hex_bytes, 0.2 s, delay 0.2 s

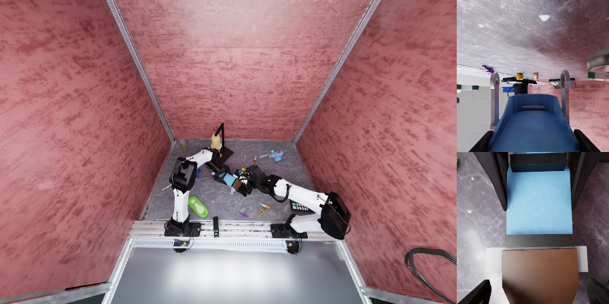R 85 744 356, -54 79 30, 51 2 86, 83. L 7 763 405, 70 57 -42, 52 0 86, 68. Camera 873, 1 77 64, 100 -1 0

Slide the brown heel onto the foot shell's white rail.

7FC8008068047F48061EB7FB8037FF800800800B5F
